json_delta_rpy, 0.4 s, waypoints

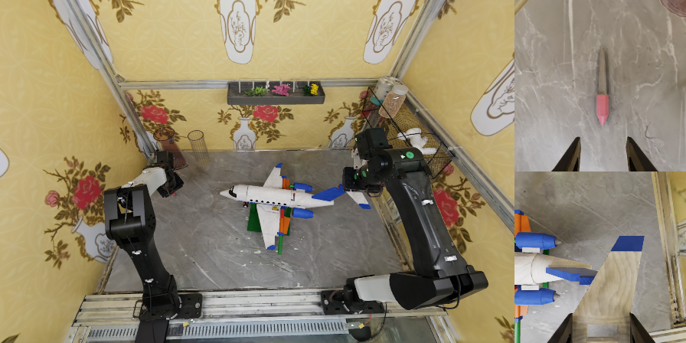R 279 -296 307, 41 -9 -91, -14 -99 4, 47. L 447 396 67, 33 24 -91, 67 -74 5, 40. Camera -109 17 849, 64 -1 -77, -2 -100 0

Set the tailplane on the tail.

{"right": {"position": {"x": 30.5, "y": 5.9, "z": -3.5}, "rotation": {"roll": 2.1, "pitch": -7.0, "yaw": -0.8}, "grip": 0.35}, "left": {"position": {"x": -0.2, "y": -0.3, "z": 0.0}, "rotation": {"roll": -0.1, "pitch": 0.0, "yaw": -0.1}}}
